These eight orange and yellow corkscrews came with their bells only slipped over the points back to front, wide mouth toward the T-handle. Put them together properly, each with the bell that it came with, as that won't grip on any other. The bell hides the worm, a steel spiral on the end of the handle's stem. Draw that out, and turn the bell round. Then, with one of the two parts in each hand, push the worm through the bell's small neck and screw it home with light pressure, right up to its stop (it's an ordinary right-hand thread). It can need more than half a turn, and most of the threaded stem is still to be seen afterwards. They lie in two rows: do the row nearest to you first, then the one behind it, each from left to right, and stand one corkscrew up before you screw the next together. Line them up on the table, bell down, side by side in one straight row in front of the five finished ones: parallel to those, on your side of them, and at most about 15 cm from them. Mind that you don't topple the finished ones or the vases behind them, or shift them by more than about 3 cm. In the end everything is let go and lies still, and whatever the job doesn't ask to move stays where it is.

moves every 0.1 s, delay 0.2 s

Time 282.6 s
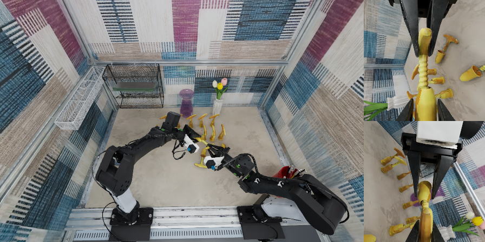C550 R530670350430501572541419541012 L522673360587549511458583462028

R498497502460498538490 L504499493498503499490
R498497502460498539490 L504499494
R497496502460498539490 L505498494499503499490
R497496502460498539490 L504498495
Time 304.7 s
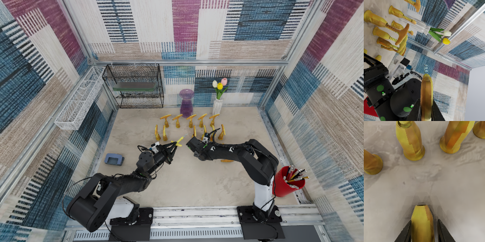C550 R533716367515582556595502470029 L492672355570502571470410532012

R505514496497500497490
R505514496496500497490
R505514496496500497490
R509505490493498494490
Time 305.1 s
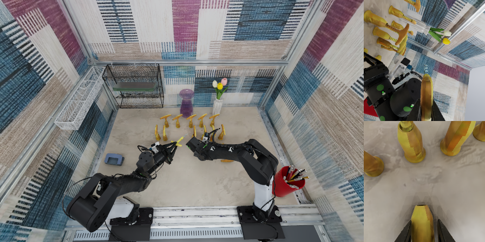C550 R533716367515581556596502471029 L492672355570502571470410531012

R512495485489496491490
R506478489488488492490
R498461494487482495490
R489457500487473499490
R484458503487467501490
R484468500485458501490
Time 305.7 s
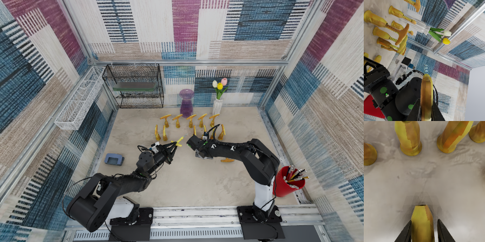C550 R534710366515586548598492484029 L492672355570502571470410531012

R484475498484451500490
R481473498487443503490
R477466500490438506490
R474461502497432511490
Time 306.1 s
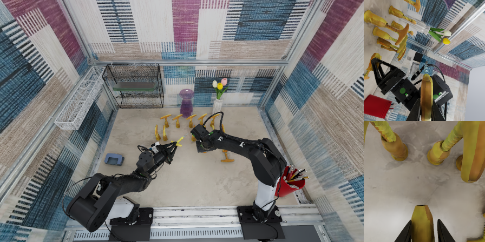C550 R531705368499593537597492524029 L492672355570502571470410531012

R472457503502428514490
R473456503509426517490
R472453503515425520490
R472454503522426523490
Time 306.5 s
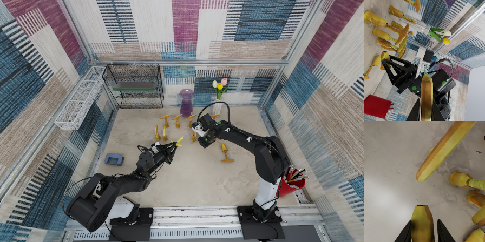C550 R528697372472593525565500576029 L492672355570502571470410531012

R472456502527428525490
R473460502532432526490
R473463503536436527490
R475464503538443528490
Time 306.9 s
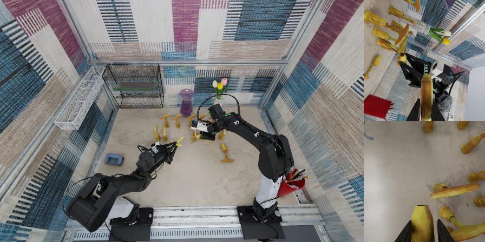C550 R523686377442580515507486599029 L492672355570502571470410531012

R477463504540449529490
R479464504539456528490
R481464505538461527490
R482467504533469524490
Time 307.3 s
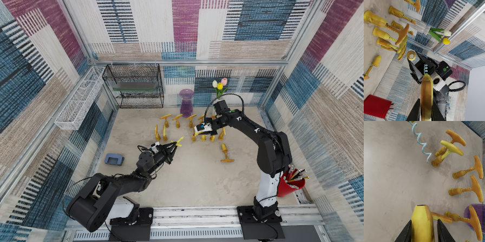C550 R520680379422562506468451581029 L492672355570502571470410531012

R483470504530475522490
R482476496521482518490
R481481489514487514490
R482489482506490510490
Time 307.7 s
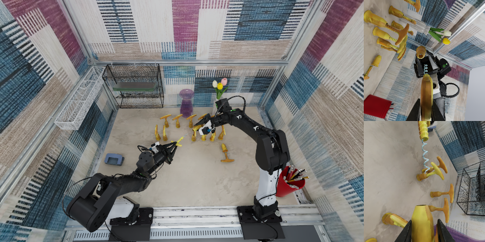C550 R516674382412547503461424553029 L492672355570502571470410531012

R484489478502492507490
R485483480501493507490
R488479484501494507490
R492477488501495507490
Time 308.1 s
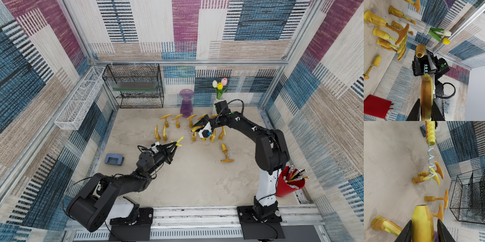C550 R514677380411545501461422549029 L492672355570502571470410531012

R494477489501495506490
R494477488500495506490
R494477488500496506490
R494479489500496505490
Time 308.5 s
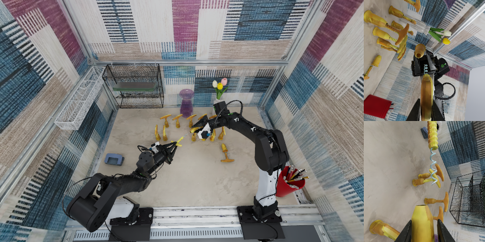C550 R513677379410544501461421548029 L492672355570502571470410531012

R495485492500497504490
R497494495499498502490
hold
R500502501
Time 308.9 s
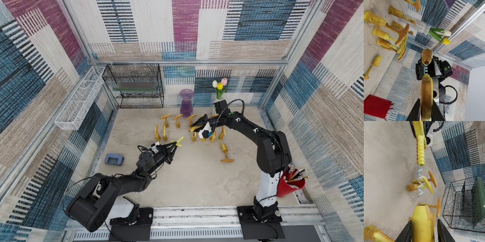C550 R512671376408540498464418545029 L492672355570502571470410531012

R500502502
R500502502
R500502502
R500502502
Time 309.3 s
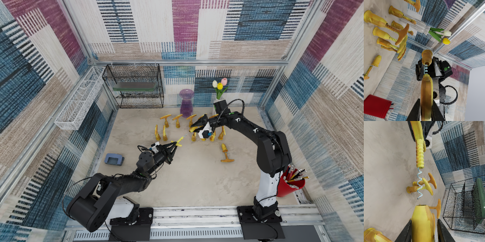C550 R512671376408540497464419545029 L492672355570502571470410531012

R500502502
R500503502
R500503502
R500504501
R501504501
R500504501
R501504501
R500504501
R500504501
R500504501
R501503501
hold
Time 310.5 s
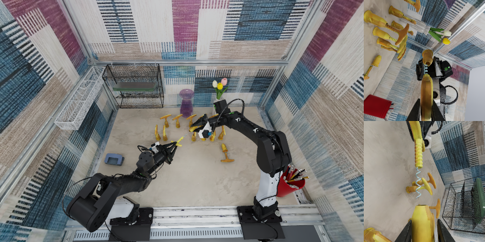C550 R512671376408540498464419545029 L492672355570502571470410531012

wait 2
R501502499500503500490
R501502497499506501490
R501502495499508501490
R499493495501508502490
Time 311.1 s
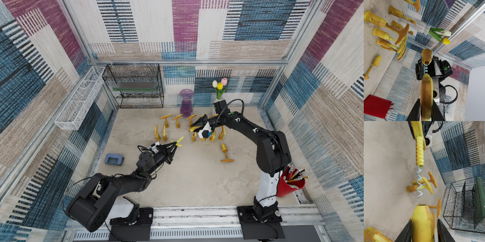C550 R512674376409541499464420548029 L492672355570502571470410531012

R497481498504506503490
R497478500506504504490
R498481500505502503490
R499486498504501502490
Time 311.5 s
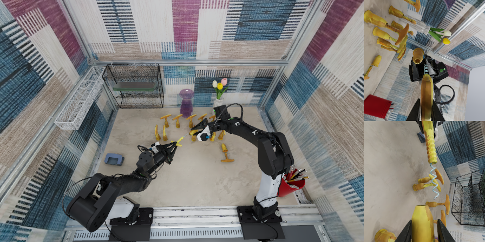C550 R512676376409541504467421552029 L492672355570502571470410531012

R500487497503500502490
R500487497503500502490
R499488497503500502490
R499491497
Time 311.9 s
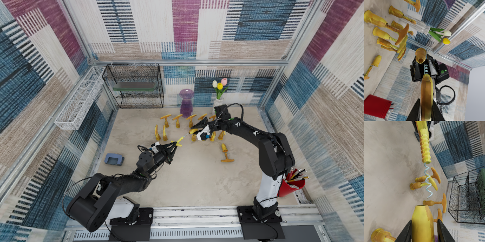C550 R512675376409540505468421552029 L492672355570502571470410531012

R499496498
hold
R501502500
hold
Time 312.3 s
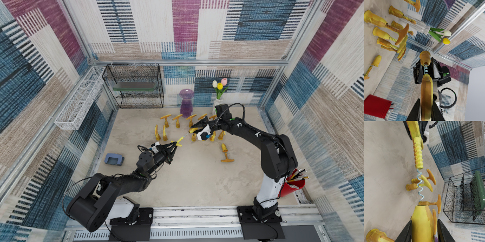C550 R512672375408539506469419550029 L492672355570502571470410531012

hold
R498501498
R496501496500498499490
R495501495
R493500494500498500490
R493500494500497500490
R494500495
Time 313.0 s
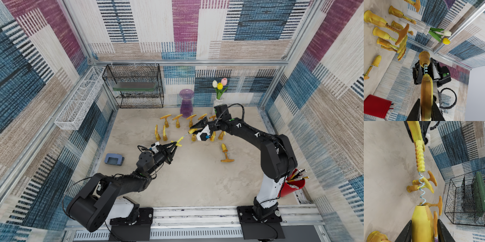C550 R510672374408539504468419550029 L492672355570502571470410531012

R494500495
R493500494500497500490
R493500495
R493500494
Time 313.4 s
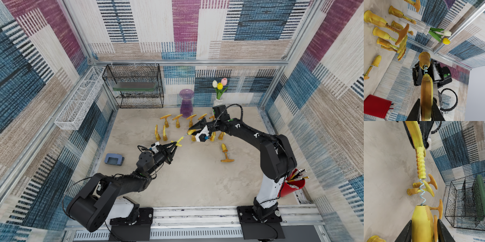C550 R509672372408539503467419549029 L492672355570502571470410531012

R493499494500497500490
R493500495
R493500495
R493500494500497500490
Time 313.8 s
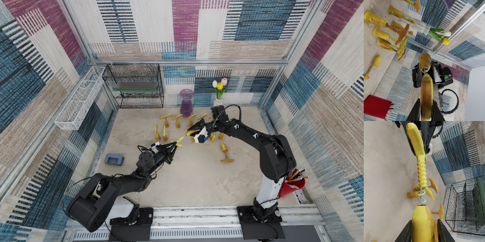C550 R507672370408539501466419548029 L492672355570502572470410531012

R494500495
R494500495
R493499494500497500490
R493500494
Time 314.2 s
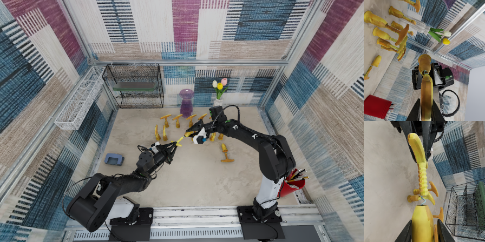C550 R505672369408539499466419548029 L492673355570502572470410531012

R491500492500497500490
R491500491500497500490
R493500494
R492499492500497500490
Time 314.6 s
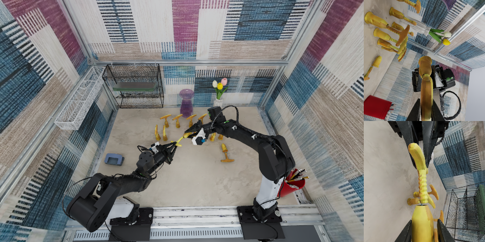C550 R503672367408539497465419547029 L491673355569502572470410532012

R490499490500496500490
R489499489500496500490 L501498499
R500500500500500500490 L501498500
L501498500
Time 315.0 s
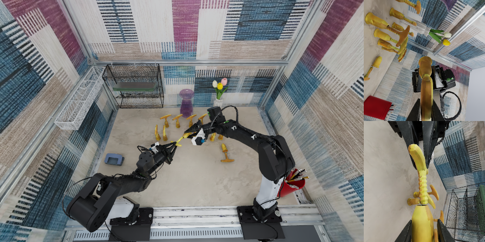C550 R503672367408539498464419547029 L491673355569502572470410532012

L501498500
L502498500
R496500496 L501498500504500503490
R493500492500498500490 L501498500508500507490
R491500490500497500490 L501498500517500518490
R490500488500496500490 L501498500526500527490
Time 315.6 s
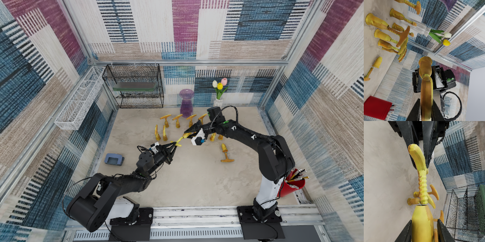C550 R503672367408539498465419547029 L491673355569502572471409531012

R490500489500496500490 L501498500532500533490
R490500489500496500490 L501498500535500537490
R490500489499496500490 L501498500536500539490
R491500488499496500490 L501498500537501540490
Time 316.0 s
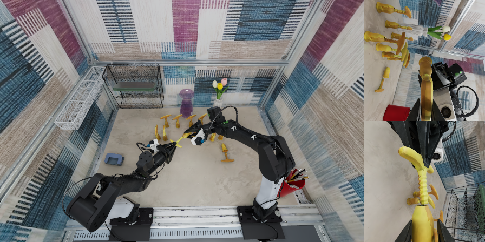C550 R503672367408539498465419546029 L491673355569503572498400506012

R491500488499496500490 L501498500538501540490
R492500489499496500490 L501497500538501540490
R493500491499497500490 L502497499538501540490
R494499492499497500490 L502497499538501540490
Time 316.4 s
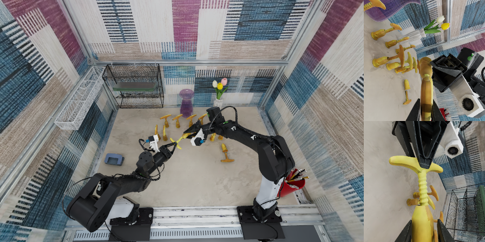C550 R502672367408539498464419546029 L491673355569503572530408475012

R495499492499497500490 L502497499538501540490
R496499493499497500490 L502496500538501540490
R496499492499497501490 L502496499538501540490
R496498493499497501490 L502495499539501540490
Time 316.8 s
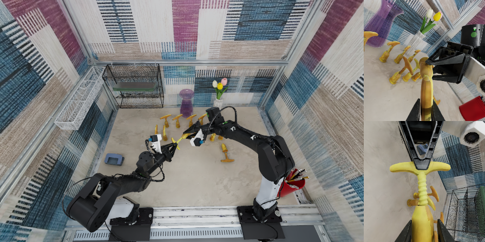C550 R501673366408540498464419546029 L491673355569504573562444445012

R496498493499497501490 L502495499539501540490
R496498493499497501490 L502495499539501540490
R496498493499497501490 L503495499539501540490
R496498493499497501490 L503495499539501540490
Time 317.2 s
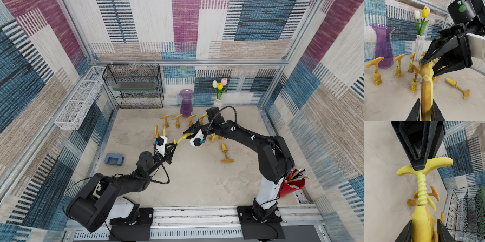C550 R501673366409540498463419546029 L491673355568504573573493432012

R496498493499497501490 L503494499539501540490
R496498493499497501490 L503495499539501540490
R500500500500500500490 L500500500500500500490
R500500500500500500490 L500500500500500500490
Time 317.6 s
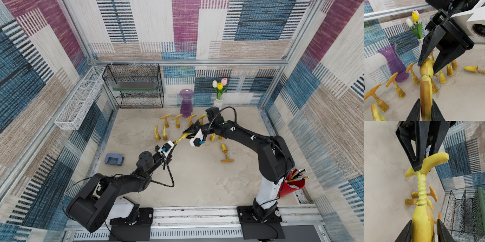C550 R501672367408539499464416540029 L490673355567503574568538437012

L501500499497500496490
hold
hold
R497494497497495507490 L500499500500500499508
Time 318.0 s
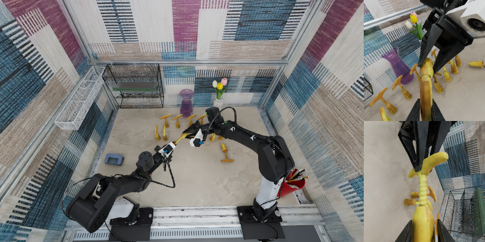C550 R501672367408539499464417541028 L490673355567503574568539438013

R493488494493491513490
R491491497485486521490
R489497500478481527490 L501503499
R491515500474482524490 L502508499496501501500
R495527499476485518490 L503509498495502501500
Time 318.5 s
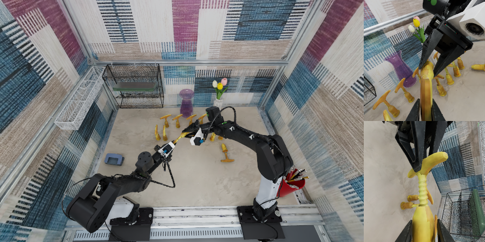C550 R499672368404528491471416546028 L490670356566499575569540440013

R500519498484490510490 L504509498496502501500
R502510499491494506490 L503506498497502501500
R504504500495497503490 L503503499498502500490
R504504500497498502490 L503504499
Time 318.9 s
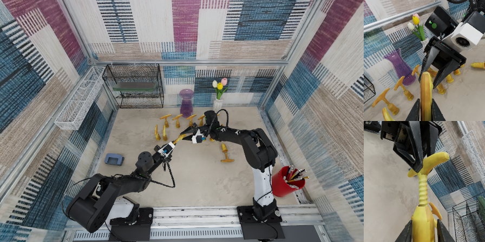C550 R497678368403511477477422558028 L490672356566501575569540439013

R504506500497498501490 L503505499497501500490
R504506500497498501490 L503506499497501501490
R504506500497498501490 L503506499497501501490
R504506500497498501517 L503506499497501501490
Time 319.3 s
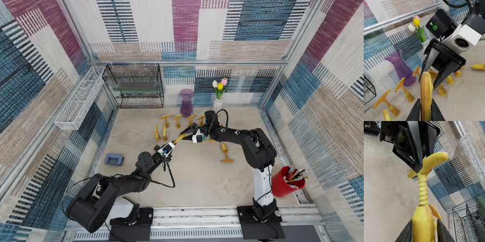C550 R497677368403510477478422559028 L490671356566500575569540439012

R504506500497498500517 L503506499496501501490
R504506500498499500515 L502506499497501501490
R504507508499504499500 L499504501
R504507512500506498500 L497501503
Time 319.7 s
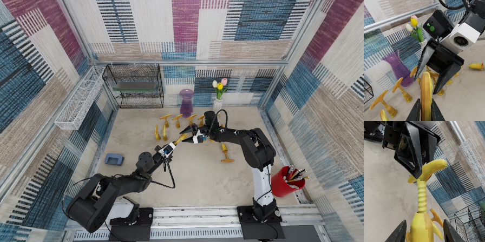C550 R497677365405506470476423559044 L491672355568502573567539437012

R503506512501506498500 L497500503
R521506515497508494500 L497509503495498500490
R541508518492510491500 L497519502489498502490
R547509516484515485500 L494529503477495502490
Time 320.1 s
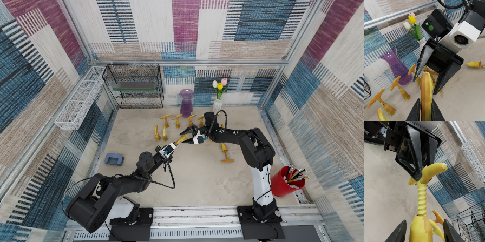C550 R497679365405507471476425561044 L491673355568504573567538436012

R542505508480518482500 L491535504468491502490
R534504495474522478493 L487531505459485501490
R532507490469526475493 L483533506451480502490
R540514491462534472500 L480534506445474504490
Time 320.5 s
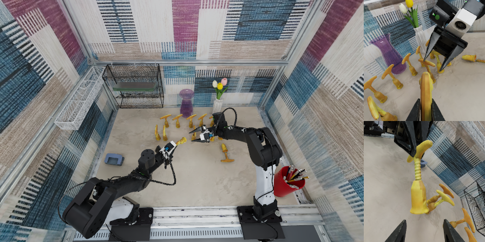C550 R511684371403516484477441577042 L491678356566518573569526432012

R547518493458541470500 L478537503440470506490
R556520494456548469500 L476538502439466510490
R559521494455553468500 L474540501439463513490
R562522492458557469500 L474538501444462517490
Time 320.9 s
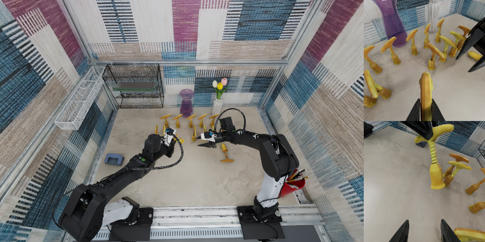C550 R523690365410543505498484599037 L489677364547556568585493447012

R565523491460561470500 L475533499450463519490
R566523489465562472500 L478530506459469520490
R566521490471563473500 L481527513467474520490
R562518490478560476500 L484528527477481516490
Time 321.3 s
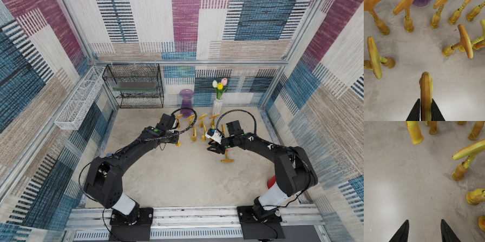C550 R540697362436573524550517585037 L488682373520587545598487483012

R558515490483558477500 L486528538484487513490
R550512490489551480500 L484527538490491509490
R544508491494545481500 L483525536494494507490
R537505492498537484500 L484523519496496506490
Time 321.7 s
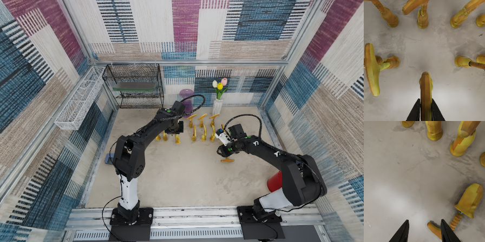C550 R556704358471591531590515541037 L490688387506594533600494499012

R531502494500530486500 L487522509497498506490
R521498497502520490500 L489521499496499506490
R514496498503512494500 L490521497496500506490
R509494499503506496500 L489520497496500506490
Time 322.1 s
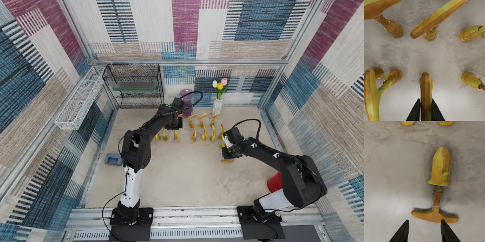C550 R565708355493595531599504510037 L488692393504595531600495502012

R506494499503503497500 L489519497496500506490
R504492501503501497500 L489519496496500506490
R503492501504500498500 L489518496496499506490
R502492501503500498500 L489518496496499506490
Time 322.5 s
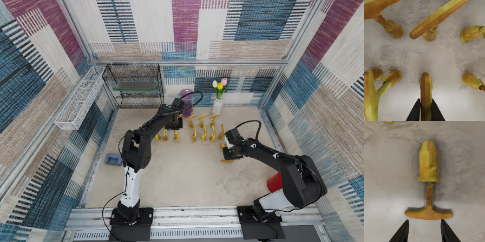C550 R566709355496595530600502505037 L488692393504595531600495502012

R502492501503500498500 L489517497496500506490
R502492502503500498500 L490515497497500505490
R502493502 L493510497498500503490
R501496501 L495504498
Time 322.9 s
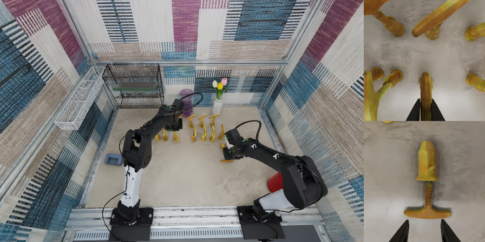C550 R566708355498595532600500505037 L487696392501596529600498503012

R500498501 L495504498
L496504498
L495504498
R499499501 L495504498
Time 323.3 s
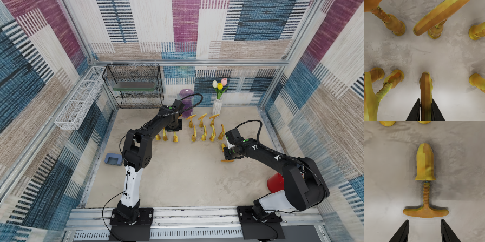C550 R567707355499594533600499505037 L487696392501596529600498502012

R499499502 L496504498
R499499502 L496504498
R499499501 L495504498
R499499501 L495504498
R499499502 L496504498
R499499502 L496504498
L495504498
L495504498
L495504498
L496504498
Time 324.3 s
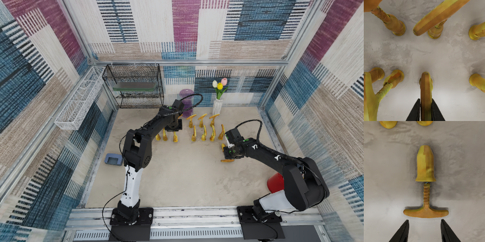C550 R567707355499594533600499505037 L487696393501596529600498502012

R498514513504500502500 L495504498499500502527
R496527526507501504500 L495504498499500502527
R499538522505501502500 L496503498499500502521
R503542511500501501500
R505532505 L502498500
R504525504 L502498500
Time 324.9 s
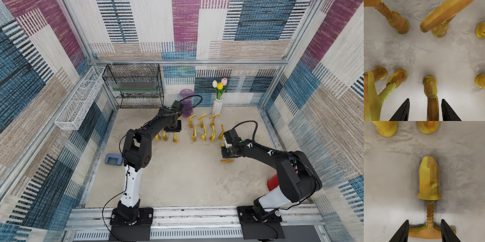C550 R565714360498593536600501505037 L485697392499596529600500503038

R503521500500500500500 L502498500
R504520497 L502498500
R505517495498500499463 L502498500
R506517492496500499463 L502498500
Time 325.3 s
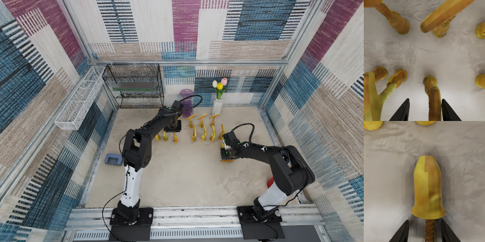C550 R565719362497593538600501504037 L485697392499596529600500503038

R506517490495500499486 L502498500
R507517488494500499491 L501498501
R507517488494500499491 L501498501
R507517488494500498491
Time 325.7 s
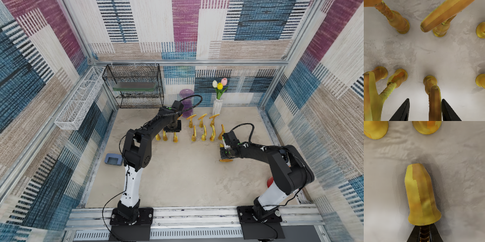C550 R565719363497592540600501504010 L485697392499596528600500503038

R507518488494500498491
R507517487494500498491
R507517486494500498491
R507517486493500498491
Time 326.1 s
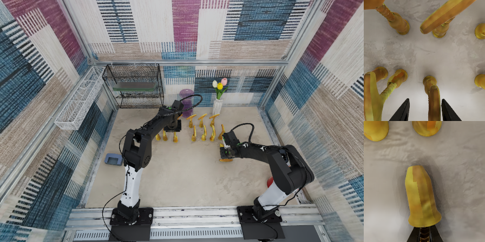C550 R565719364497591540600502504010 L485697392499596529600500503038

R507517486493500498492
R508515478492500498491 L498489492497500501500
R509512470491501497491 L495478483494500502500
R509506459491501497491 L498464483498499500500
R509500450491501497491 L501456484502498498500
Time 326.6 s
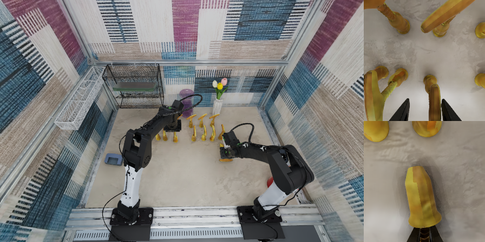C550 R565719363497591541600502504010 L485694391498596527600501503038

R509493446490501496491 L516449481516500486500
R508487449490501496491 L530438479531502474500
R504470471497507498491 L535430470545506460500
R502459487502513500491 L539424473556509450500
